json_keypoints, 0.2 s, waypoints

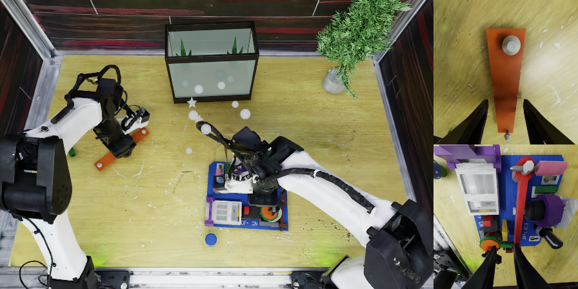R 218 -120 91, 1 0 -100, 100 -5 1, 28. L 374 270 23, 0 1 -100, -73 -69 -1, 54. Camera 4 -5 857, 42 -1 -91, 0 -100 1
{"right": {"points": [216.5, -120.2, 211.4, 193.7, -119.0, 91.1, 241.5, -121.3, 91.6]}, "left": {"points": [374.1, 268.4, 143.0, 347.2, 244.1, 22.8, 400.8, 295.1, 23.2]}}

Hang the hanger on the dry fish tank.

{"right": {"points": [218.3, -118.4, 212.0, 194.7, -118.4, 92.0, 241.8, -120.9, 92.0]}, "left": {"points": [374.1, 269.3, 143.0, 359.3, 255.5, 23.0, 388.7, 283.6, 23.0]}}
